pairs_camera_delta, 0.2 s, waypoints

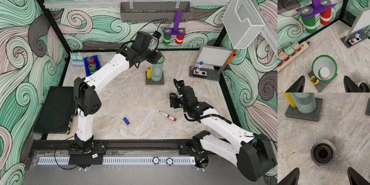R 226 29 877, -11 -23 97, 98 -16 7, 79. L 92 -217 818, 55 -25 80, 76 56 -34, 63. Camera 876, -2 -51 -86

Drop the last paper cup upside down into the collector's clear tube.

R: position x=-4 y=-7 z=+6 rotation rx=+1.6 ry=-0.9 rz=+0.4 grip=-1 | L: position x=-6 y=-7 z=-6 rotation rx=-0.4 ry=+3.1 rz=-2.3 grip=+1
